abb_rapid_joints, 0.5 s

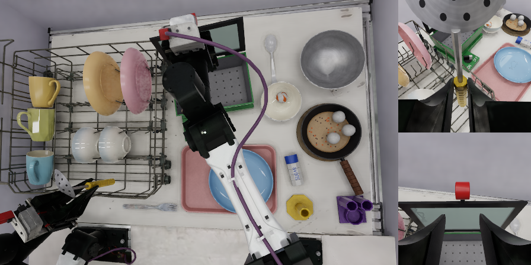R joints 27 111 101 -4 19 4, 546 -83 311, 96 14 -23, 14 -99 0, 46. L joints -18 35 47 -21 27 4, 215 157 326, 70 -70 -14, -71 -71 0, 16. Camera 288 -206 876, 8 19 -98, 0 -98 -19
T_ROB_R: MoveAbsJ [27.2,110.9,101.5,-4.5,18.6,4.2], vmax, fine, tool0;
T_ROB_R: g_MoveTo 45.7;
T_ROB_L: MoveAbsJ [-17.9,34.6,46.8,-21.2,26.9,4.2], vmax, fine, tool0;
T_ROB_L: g_MoveTo 15.9;

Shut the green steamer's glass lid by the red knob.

T_ROB_R: MoveAbsJ [26.3,116.8,108.8,-6.3,17.6,3.8], vmax, fine, tool0;
T_ROB_L: MoveAbsJ [-17.9,34.4,47.5,-21.2,26.9,4.2], vmax, fine, tool0;
T_ROB_L: g_MoveTo 0.0;
